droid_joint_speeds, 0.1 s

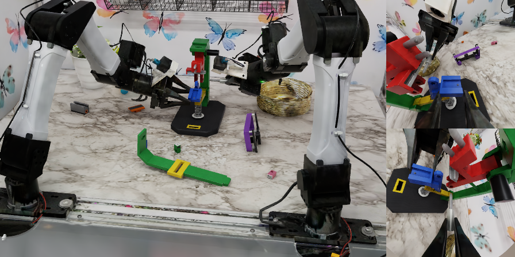R joints 15 102 58 10 -29 -75, 430 -94 135, 56 68 -48, 68 -4 73, 12. L joints -18 122 66 23 67 56, 393 17 101, 3 -97 -22, -90 7 -42, 35. Camera -722 -154 617, 87 12 -48, 14 -99 0

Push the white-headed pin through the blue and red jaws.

[0.00, 0.00, 0.00, 0.00, 0.00, 0.00, 1.00, 0.01, 0.03, 0.09, -0.16, 0.03, -0.07, 0.75]
